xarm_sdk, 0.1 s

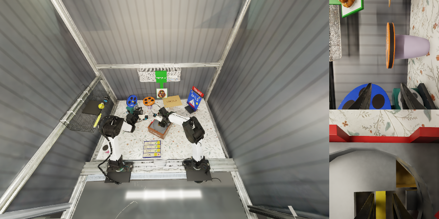R 359 -23 65, 24 36 -90, 87 -50 3, 27. L 502 182 127, 93 -36 -2, -2 1 -100, 42. Camera -135 -67 901, 63 1 -78, -2 -100 -2
right.set_servo_cartesian([359.2, -22.9, 64.9, 177.9, -25.3, 61.1])
right.set_gripper_position(249)
left.set_servo_cartesian([502.2, 182.0, 127.2, -91.2, -0.1, -110.9])
left.set_gripper_position(380)

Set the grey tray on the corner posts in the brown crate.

right.set_servo_cartesian([356.1, -25.2, 88.4, 177.2, -27.3, 61.4])
left.set_servo_cartesian([509.0, 151.3, 123.5, -93.9, -0.5, -110.8])
left.set_gripper_position(383)
